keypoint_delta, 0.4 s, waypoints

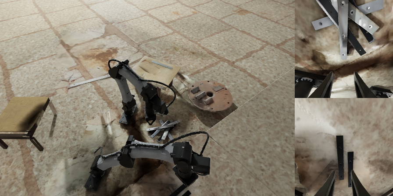R 179 924 350, 16 99 -4, 58 -13 -80, 32. L 17 1011 762, 1 100 -7, 14 -7 -99, 42. Camera 1112, 0 72 69, 100 0 0

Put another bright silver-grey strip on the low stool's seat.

R501500500495500503501500496 L500498499517499494515502502
